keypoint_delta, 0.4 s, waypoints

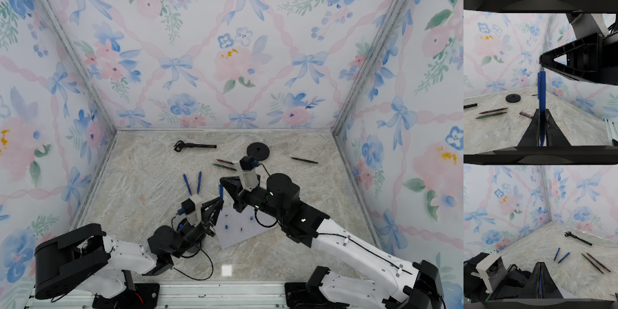R -14 571 364, -82 17 55, 57 21 79, 4. L -30 650 341, 68 -23 70, 67 -19 -72, 9. Camera 888, 1 78 63, 100 -1 0

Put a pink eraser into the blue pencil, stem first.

R500503500502503503497501496 L500500500494503507506500494
